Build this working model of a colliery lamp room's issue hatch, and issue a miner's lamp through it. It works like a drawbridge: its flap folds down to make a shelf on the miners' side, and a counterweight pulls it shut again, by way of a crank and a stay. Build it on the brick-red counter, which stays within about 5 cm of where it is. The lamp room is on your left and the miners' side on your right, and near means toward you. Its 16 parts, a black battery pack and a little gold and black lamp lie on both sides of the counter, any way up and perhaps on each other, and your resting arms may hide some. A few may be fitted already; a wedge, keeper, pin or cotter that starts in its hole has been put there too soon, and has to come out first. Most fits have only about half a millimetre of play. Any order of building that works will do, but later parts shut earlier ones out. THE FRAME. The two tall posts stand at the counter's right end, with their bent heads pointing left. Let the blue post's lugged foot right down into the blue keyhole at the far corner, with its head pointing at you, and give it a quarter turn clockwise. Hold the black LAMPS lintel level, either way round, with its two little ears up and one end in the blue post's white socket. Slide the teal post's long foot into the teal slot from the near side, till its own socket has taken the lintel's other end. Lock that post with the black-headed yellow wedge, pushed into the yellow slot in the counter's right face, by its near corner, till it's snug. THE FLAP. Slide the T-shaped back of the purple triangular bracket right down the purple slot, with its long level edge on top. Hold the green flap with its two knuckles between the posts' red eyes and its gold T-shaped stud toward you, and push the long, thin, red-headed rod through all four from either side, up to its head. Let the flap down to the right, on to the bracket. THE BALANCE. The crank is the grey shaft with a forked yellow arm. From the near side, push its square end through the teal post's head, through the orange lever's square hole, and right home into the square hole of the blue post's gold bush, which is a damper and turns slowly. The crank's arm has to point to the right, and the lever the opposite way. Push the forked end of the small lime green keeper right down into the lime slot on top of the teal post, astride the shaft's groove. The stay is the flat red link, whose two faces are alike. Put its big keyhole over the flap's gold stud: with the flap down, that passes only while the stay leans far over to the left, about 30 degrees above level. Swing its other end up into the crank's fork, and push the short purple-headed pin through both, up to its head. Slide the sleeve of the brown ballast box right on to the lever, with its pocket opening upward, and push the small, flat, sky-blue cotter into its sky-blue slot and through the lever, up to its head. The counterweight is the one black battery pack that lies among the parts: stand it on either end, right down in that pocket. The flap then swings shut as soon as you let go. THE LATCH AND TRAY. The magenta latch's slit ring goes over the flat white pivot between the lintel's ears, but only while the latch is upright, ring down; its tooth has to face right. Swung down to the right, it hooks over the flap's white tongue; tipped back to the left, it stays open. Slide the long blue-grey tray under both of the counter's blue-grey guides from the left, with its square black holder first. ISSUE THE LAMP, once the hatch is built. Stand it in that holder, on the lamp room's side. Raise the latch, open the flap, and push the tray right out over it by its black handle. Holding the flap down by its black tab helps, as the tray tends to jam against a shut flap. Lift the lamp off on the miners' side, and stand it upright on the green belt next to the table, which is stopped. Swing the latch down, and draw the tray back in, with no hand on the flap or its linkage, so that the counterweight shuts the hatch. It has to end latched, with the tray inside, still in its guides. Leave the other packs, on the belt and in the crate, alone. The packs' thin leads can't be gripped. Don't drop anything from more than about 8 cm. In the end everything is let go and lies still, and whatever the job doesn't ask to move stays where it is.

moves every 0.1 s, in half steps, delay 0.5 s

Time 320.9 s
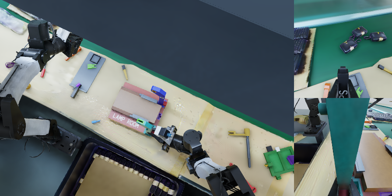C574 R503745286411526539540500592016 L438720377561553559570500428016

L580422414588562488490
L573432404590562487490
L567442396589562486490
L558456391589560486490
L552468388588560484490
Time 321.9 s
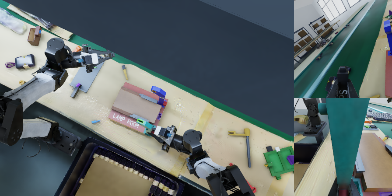C574 R503745286411526539540500592016 L471708347599508512506559419016

L519522384580554468490
L521532387575554463490
L525538392572552460490
L538540410563544460490
L548536425557536461490
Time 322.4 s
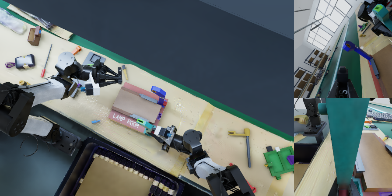C574 R503745286411526539540500592016 L478714324597500474486585449016

L559524456545522465490
L565512477534512470490
L559504493523502478490
L555498500514496484490
L546494502510492488490
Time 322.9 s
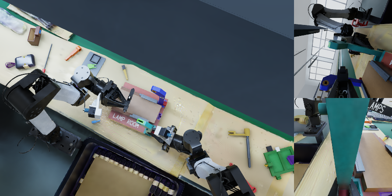C574 R503745286411526539540500592016 L484725302580500440488598484016

L544492503509490491490
L541492502505490493490
L541494502505490496490
L541496502503490496490
L541498502503490496490
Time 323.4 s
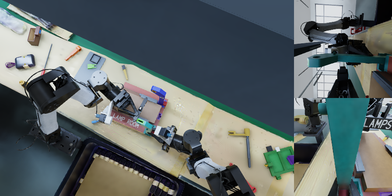C574 R503745286411526539540500592016 L494728297574499432498600496016

L531500505503490496490
L524498508501490497490
L517498512503490496490
L515496513503490496490
L514496511503490496490
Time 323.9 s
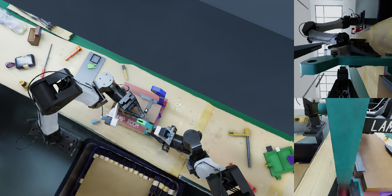C574 R503745286411526539540500592016 L499727295573499432499600498016

L514496511503492496490
L512496507503492496490
L509498505
L504500503
hold
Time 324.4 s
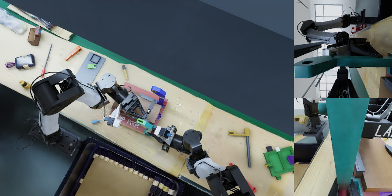C574 R503745286411526539540500592016 L501728295575499433499600498016

hold
hold
hold
L510498497
L522494494500498500490
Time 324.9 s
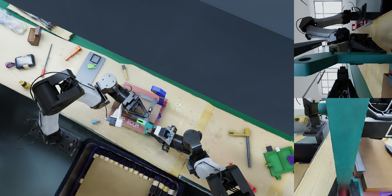C574 R503745286411526539540500592016 L502727296577499436501600499016

L531492491499496498490
L536492491
L525496497
L514496502
L506498504
L504498503
hold
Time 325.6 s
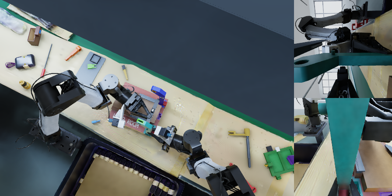C574 R503745286411526539540500592016 L506726294577498436502600500016

hold
hold
hold
hold
hold
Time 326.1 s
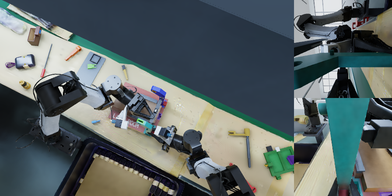C574 R503745286411526539540500592016 L508726294578498438502600500016

L503498501498496501490
L508498503498492501490
L507498501500492500490
hold
hold
L497496499
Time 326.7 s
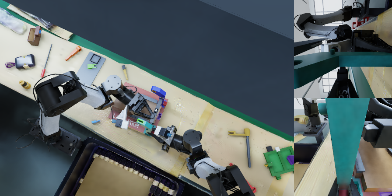C574 R503745286411526539540500592016 L508726295578498438502600499016

L496496500
L496496500
L496496502
L497496504
L498494505
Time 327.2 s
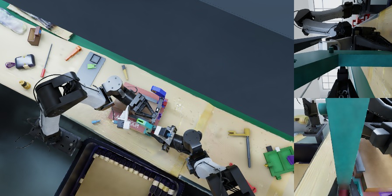C574 R503745286411526539540500592016 L509726295580499441501600499016

L498494505
L498494505
L498494505
L500494509
L502494513
L503494512
L503492512
L503494510
L500496509
L500496509
L500494509
L501496506
L502498504
